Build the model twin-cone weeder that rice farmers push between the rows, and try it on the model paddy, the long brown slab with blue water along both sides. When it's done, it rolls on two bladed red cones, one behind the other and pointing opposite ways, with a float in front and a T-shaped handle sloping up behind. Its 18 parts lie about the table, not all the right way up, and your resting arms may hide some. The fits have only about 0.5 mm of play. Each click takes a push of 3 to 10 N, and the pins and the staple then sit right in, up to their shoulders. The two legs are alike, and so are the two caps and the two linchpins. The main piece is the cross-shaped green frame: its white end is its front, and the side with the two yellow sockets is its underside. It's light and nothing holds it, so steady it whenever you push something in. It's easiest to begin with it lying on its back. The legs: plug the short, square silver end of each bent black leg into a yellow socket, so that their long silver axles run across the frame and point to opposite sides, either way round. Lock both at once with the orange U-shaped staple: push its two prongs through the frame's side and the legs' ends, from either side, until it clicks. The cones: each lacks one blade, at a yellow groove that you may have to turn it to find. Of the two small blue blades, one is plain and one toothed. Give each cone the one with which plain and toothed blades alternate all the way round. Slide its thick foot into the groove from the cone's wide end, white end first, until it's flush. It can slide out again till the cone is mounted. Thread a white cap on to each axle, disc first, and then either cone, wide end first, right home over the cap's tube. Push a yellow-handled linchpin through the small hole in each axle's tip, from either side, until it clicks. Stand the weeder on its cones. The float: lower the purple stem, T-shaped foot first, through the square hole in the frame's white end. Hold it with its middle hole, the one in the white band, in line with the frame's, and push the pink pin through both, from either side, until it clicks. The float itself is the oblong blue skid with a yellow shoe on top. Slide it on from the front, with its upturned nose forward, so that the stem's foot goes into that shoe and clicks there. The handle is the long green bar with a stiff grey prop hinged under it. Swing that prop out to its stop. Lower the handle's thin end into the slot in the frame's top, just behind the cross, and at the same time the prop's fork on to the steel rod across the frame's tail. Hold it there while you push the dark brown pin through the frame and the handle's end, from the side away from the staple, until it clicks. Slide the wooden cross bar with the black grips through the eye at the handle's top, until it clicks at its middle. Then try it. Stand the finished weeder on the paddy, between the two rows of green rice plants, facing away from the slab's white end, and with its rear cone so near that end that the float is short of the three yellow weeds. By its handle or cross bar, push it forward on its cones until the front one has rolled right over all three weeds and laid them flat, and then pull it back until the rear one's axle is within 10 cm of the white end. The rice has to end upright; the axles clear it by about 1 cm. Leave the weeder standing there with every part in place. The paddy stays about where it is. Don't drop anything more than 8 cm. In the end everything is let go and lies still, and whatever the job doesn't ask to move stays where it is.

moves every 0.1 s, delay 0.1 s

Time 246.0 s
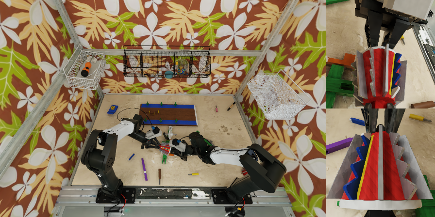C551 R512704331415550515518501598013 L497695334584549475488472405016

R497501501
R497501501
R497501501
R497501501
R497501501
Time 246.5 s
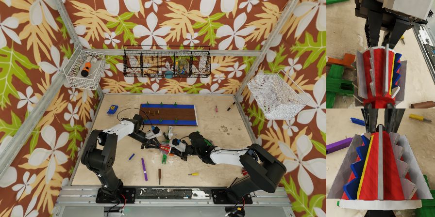C551 R512704331415550515518501598013 L497695334584549475488472405016

R497501501
R497501501
R497501501 L501500500500500500520
R497501501 L501500500499500500520
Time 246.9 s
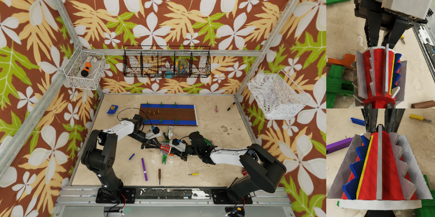C551 R512704331415550515518501598013 L497695334584548475488473405018

R497501501 L501500500499500500517
R497501501 L501501503
R497501501 L501502504
R497501501 L501502504
R497501501 L491496507
R497501501 L480490510
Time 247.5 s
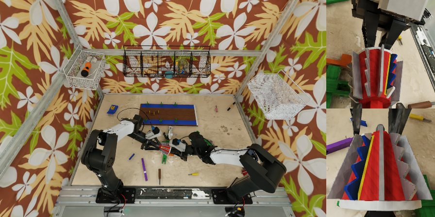C551 R512704331415550515518501598013 L497694333584548474487471405034

R497501501 L471485513
R497501501 L464485514
R497501501 L465496511501496504500
R497501501 L467506509502492507500
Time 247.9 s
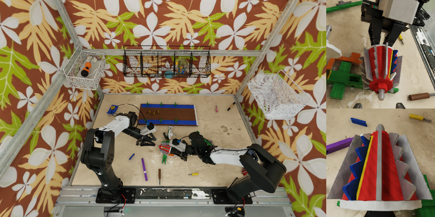C551 R512704331415550515518501598013 L488688338586546478489474404034

R497501501 L468516510503487510500
R497501501 L467521512505484512500
R497501501 L467523518507480513500
R497501501 L466524523508478513500
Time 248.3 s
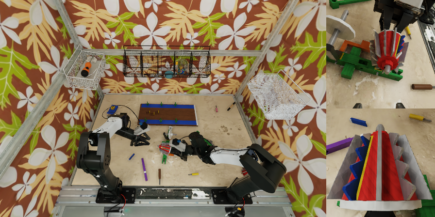C551 R512704331415550515518501598013 L480691340586550491504476403034

R497501501 L466525526508476512500
R497501501 L465525529509475512500
R497501501 L465524531509474511500
R497501501 L464522533510473510500
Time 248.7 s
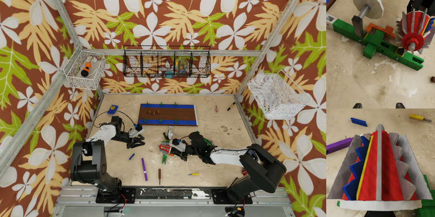C551 R512704331415550515518501598013 L471697343581556514529482406034

R497501501 L465520533510473508500
R497501501 L466517533510474507500
R497501501 L468514532510475506500
R497501501 L469511532510476506500
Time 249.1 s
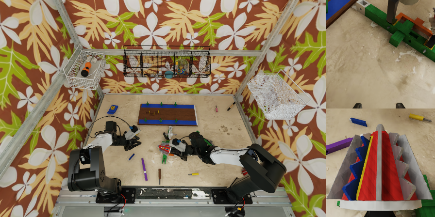C551 R512704331415550515518501598013 L464703347576557531546486412034

R497501501 L469510531511476505500
R497501501 L468508531511477505500
R497501501 L469507530511477504500
R497501501 L470503530511479504500
